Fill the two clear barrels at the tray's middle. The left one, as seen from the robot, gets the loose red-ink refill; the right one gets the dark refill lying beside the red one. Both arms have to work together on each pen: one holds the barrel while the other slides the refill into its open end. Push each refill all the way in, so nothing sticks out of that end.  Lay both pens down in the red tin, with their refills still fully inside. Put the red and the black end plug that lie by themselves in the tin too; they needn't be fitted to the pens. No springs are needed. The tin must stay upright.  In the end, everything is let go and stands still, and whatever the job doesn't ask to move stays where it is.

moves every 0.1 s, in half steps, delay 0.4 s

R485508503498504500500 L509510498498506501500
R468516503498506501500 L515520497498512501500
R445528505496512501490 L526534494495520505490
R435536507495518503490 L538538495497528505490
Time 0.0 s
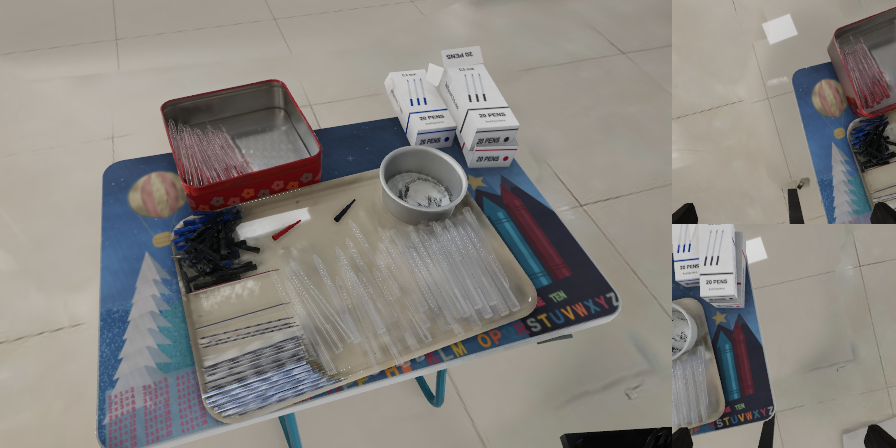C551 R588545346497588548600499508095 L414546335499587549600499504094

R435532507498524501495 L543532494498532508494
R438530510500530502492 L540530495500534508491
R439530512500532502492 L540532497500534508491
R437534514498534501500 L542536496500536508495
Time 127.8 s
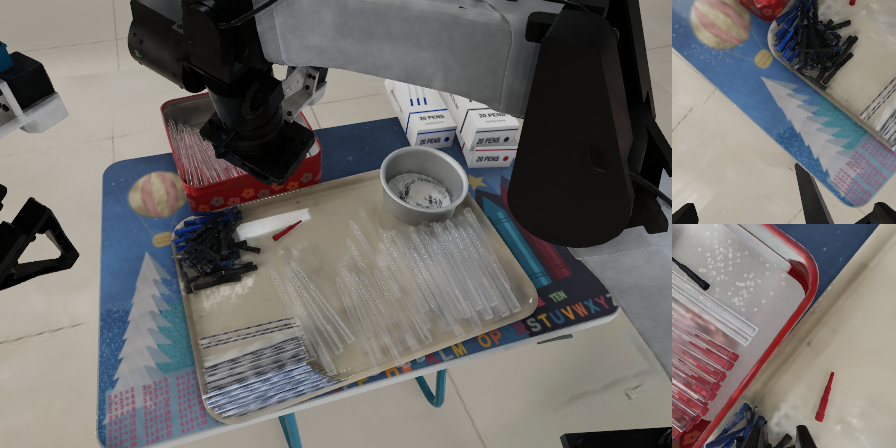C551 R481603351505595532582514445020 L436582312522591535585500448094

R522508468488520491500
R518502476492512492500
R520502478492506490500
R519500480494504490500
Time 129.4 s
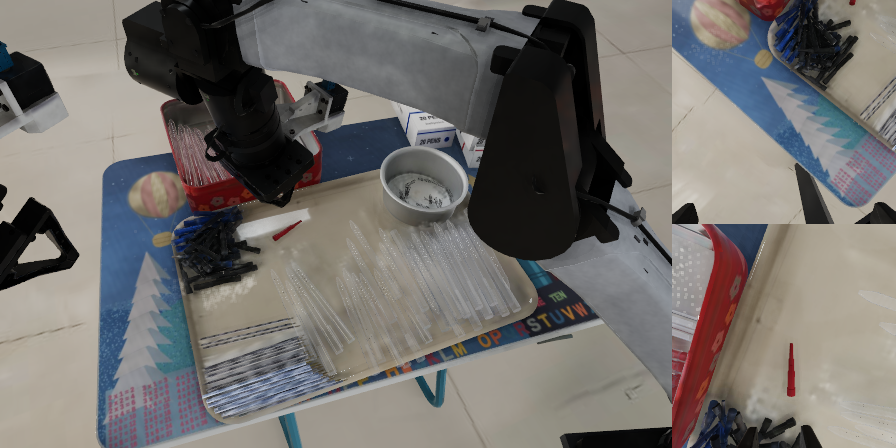C551 R483605345512597519569506428024 L436582312522591535585500448094

R499500504
hold
hold
R504518501499500498500
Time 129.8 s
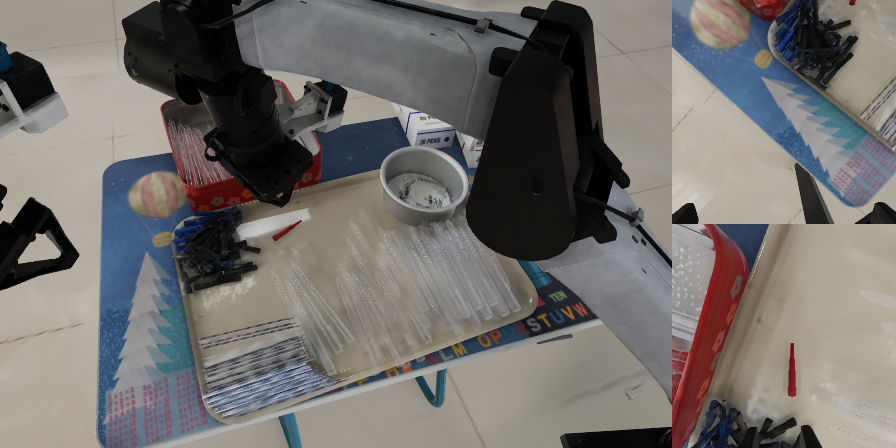C551 R482605345512597519569506428024 L436582312522591535585500448094

R506538499498500493500
R506558499494500492500
R506566501494500492500
R504564501496500493500
R502552500495498495500
R500540502
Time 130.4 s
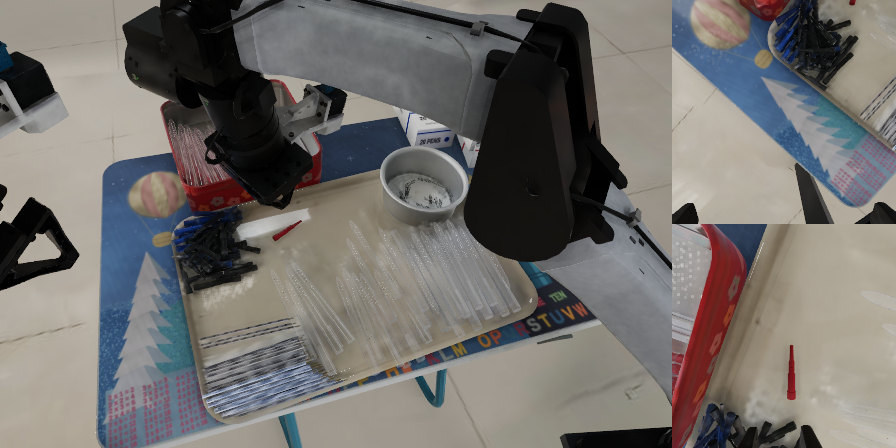C551 R483608345514597518569504428024 L436582312522591535585500448094

R499532504
R500530502
R500528502
R500528502
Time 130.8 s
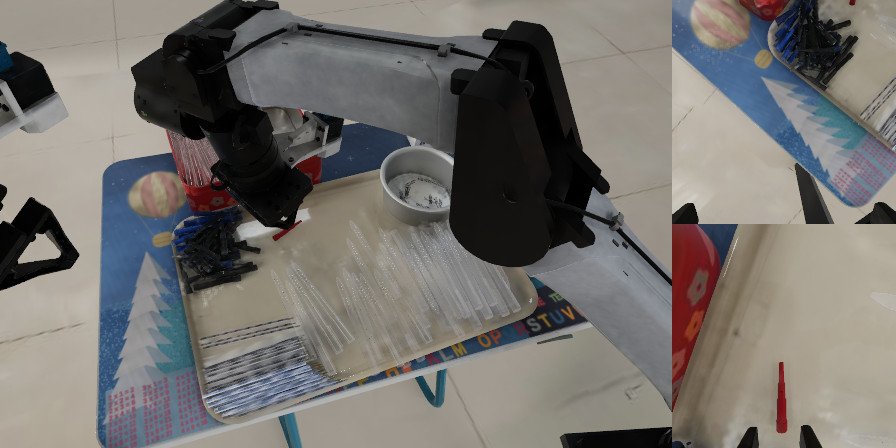C551 R484616345518597516569499428024 L436582312522591535585500448094

R500522502498500500500
R498518501
R500518502
R498512501
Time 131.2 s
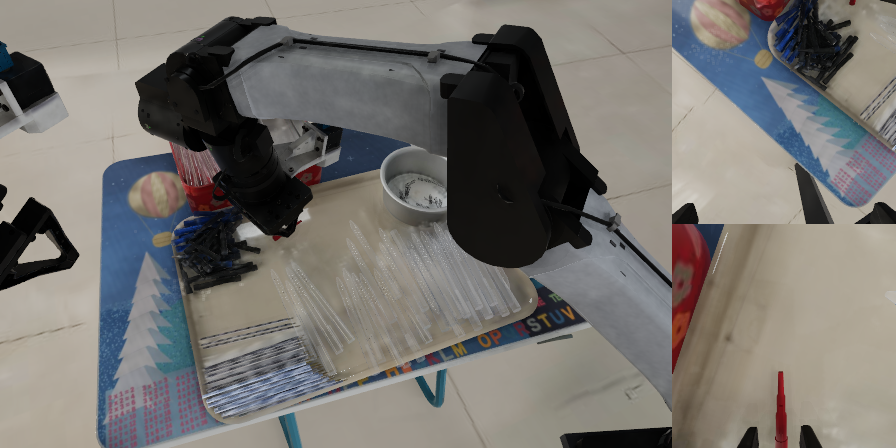C551 R484619345518597516569499428024 L436582312522591535585500448094

R497508503
R497508503
R497508503
R497508503
